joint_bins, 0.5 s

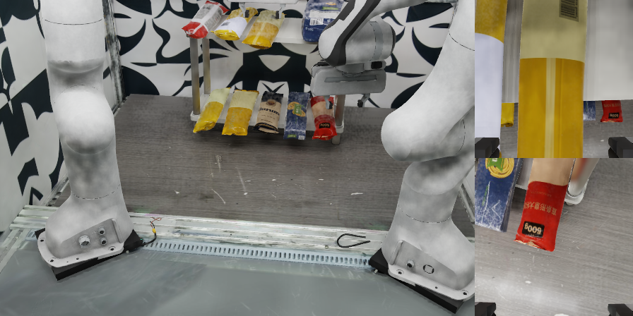R joints -28 -10 -3 -153 0 144 53, 381 -219 211, -1 0 -100, 23 -97 0, 77. L joints -10 5 26 -104 -1 113 16, 495 25 420, 8 -2 -100, -8 -100 2, 77. Camera -879 -59 826, 84 9 -54, 11 -99 0

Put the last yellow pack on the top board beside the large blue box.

128 128 128 128 128 128 128 255 120 89 116 110 164 126 95 255
